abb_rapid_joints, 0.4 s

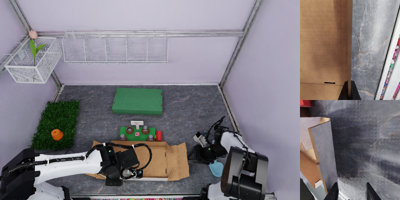R joints -19 83 41 -61 -37 -21, 189 -260 45, 3 63 -78, -4 -78 -63, 39. L joints -66 85 53 -56 -4 26, 108 88 46, 7 2 -100, -100 3 -7, 2. Camera -128 -54 864, 65 -1 -76, -1 -100 0
T_ROB_R: MoveAbsJ [-18.6,83.0,41.3,-61.1,-36.7,-21.1], vmax, fine, tool0;
T_ROB_R: g_MoveTo 38.6;
T_ROB_L: MoveAbsJ [-66.0,85.5,52.7,-56.3,-4.5,25.5], vmax, fine, tool0;
T_ROB_L: g_MoveTo 2.4;

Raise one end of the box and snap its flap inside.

T_ROB_R: MoveAbsJ [-18.8,92.7,37.6,-60.9,-53.9,-30.8], vmax, fine, tool0;
T_ROB_R: g_MoveTo 54.1;
T_ROB_L: MoveAbsJ [-65.5,88.4,49.9,-50.9,-3.6,25.0], vmax, fine, tool0;
T_ROB_L: g_MoveTo 0.0;
